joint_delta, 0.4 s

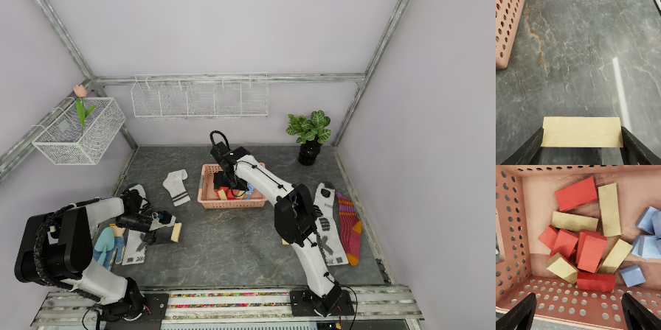R joints 39 130 121 -67 0 38, 392 10 108, 20 17 -97, 3 -99 -16, 85. L joints 11 97 47 -54 47 109, 232 226 45, -2 -74 -67, -100 2 0, 72. Camera -50 -63 790, 64 -1 -77, -2 -100 0

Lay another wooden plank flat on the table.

R500501502499499500500 L506501485504532516458
